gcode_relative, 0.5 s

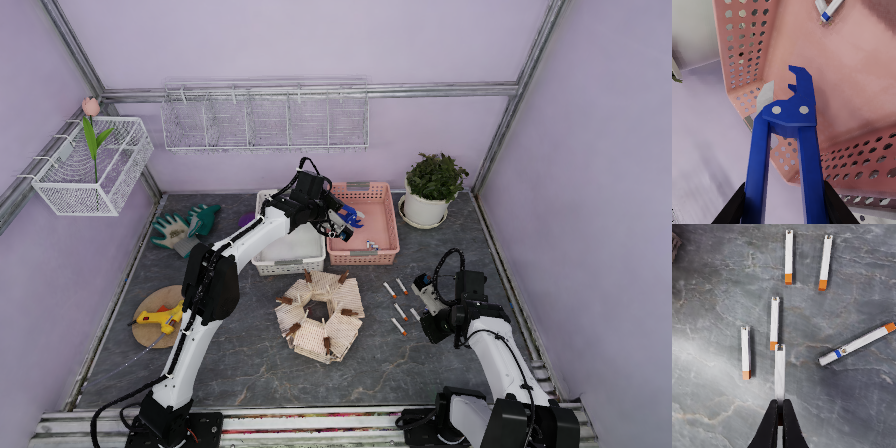R 220 -280 57, 37 30 -88, 49 -87 -9, 6. L 545 -65 130, 58 -51 -63, -29 59 -75, 48. Camera -136 -53 874, 64 -1 -77, -2 -100 0

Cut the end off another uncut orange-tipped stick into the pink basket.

T1 G91 G1 X-10.9 Y-8.8 Z-22.1 A-1.7 B-1.1 C0.6 S0.0
T2 G91 G1 X0.0 Y0.6 Z-2.0 A0.2 B0.1 C0.1 S46.7
